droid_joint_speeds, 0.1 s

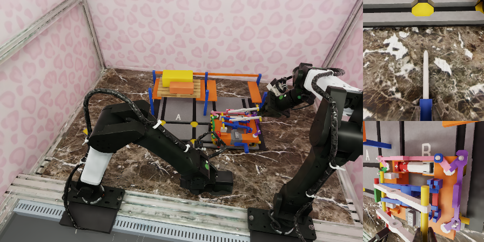R joints -6 96 76 -58 -35 -5, 347 -241 148, 20 55 -81, 10 -84 -54, 7. L joints -84 114 67 -40 -43 -89, 143 -22 24, 67 6 -74, 9 -100 0, 12. Camera -278 -32 746, 67 10 -74, 15 -99 0

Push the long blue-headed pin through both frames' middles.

[-0.01, 0.00, -0.04, 0.02, 0.00, -0.01, 1.00, 0.02, -0.05, 0.41, -0.40, -0.10, 0.02, 1.00]
